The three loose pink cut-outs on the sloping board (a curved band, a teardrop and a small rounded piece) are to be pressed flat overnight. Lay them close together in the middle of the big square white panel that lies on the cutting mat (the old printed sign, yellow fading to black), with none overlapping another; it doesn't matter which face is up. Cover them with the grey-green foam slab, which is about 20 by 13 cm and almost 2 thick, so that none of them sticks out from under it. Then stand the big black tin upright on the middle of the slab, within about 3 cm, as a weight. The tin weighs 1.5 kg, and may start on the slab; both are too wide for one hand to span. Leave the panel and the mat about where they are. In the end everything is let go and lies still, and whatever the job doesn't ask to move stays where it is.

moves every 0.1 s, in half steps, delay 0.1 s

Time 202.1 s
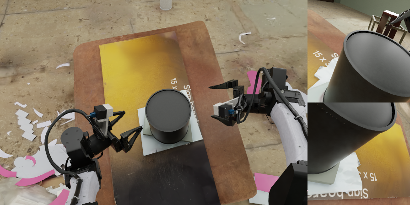C556 R544661361420547538490428568092 L480660343577502563561471426092

hold
hold
hold
hold
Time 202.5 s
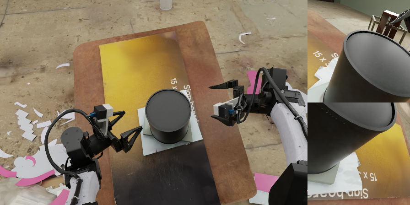C556 R544661361420547538490428568092 L480660343577502563561471426092

hold
hold
hold
hold
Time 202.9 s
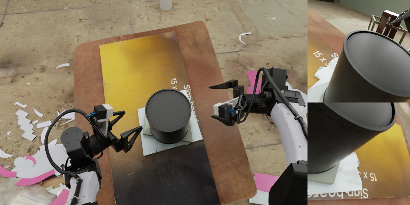C556 R544661361420547538490428568092 L480660343577502563561471426092

done
